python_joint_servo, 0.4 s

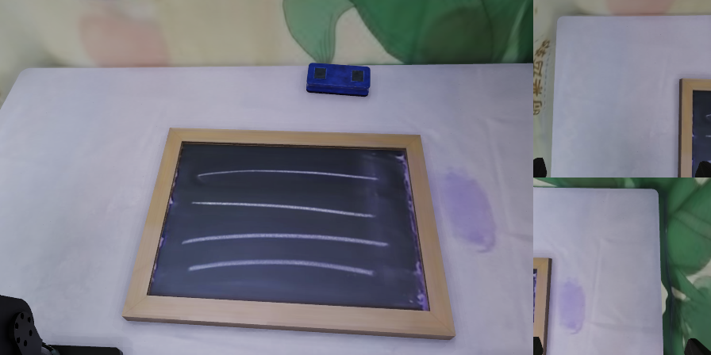R joints -13 77 100 -84 -5 -12, 276 -358 311, 50 -2 -87, -1 -100 2, 95. L joints 12 77 100 -85 5 12, 275 352 312, 49 1 -87, -1 -100 -2, 95. Camera -72 14 534, 57 5 -82, 4 -100 -3
right.servo_j([-0.225, 1.337, 1.740, -1.462, -0.085, -0.204])
right.gripper.move(0.095)
left.servo_j([0.212, 1.338, 1.752, -1.477, 0.095, 0.201])
left.gripper.move(0.095)

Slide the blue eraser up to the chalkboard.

right.servo_j([-0.150, 1.306, 1.610, -1.337, -0.092, -0.204])
left.servo_j([0.200, 1.326, 1.684, -1.466, 0.138, 0.184])
left.gripper.move(0.035)
